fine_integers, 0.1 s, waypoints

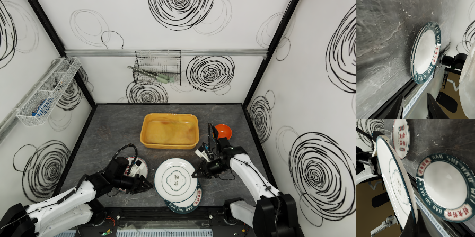R 145 -139 149, -12 81 -58, 13 -57 -81, 3. L 112 80 84, -2 -81 -58, 0 -58 81, 30. Camera -133 -57 883, 65 -1 -76, -1 -100 1
14505,-13902,14876,-21807,-2078,588,305,11168,8034,8403,21897,-139,-180,3034

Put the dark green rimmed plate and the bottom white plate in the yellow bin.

15267,-12344,21510,-21766,-1879,996,0,10982,6391,5444,22837,149,-140,3018
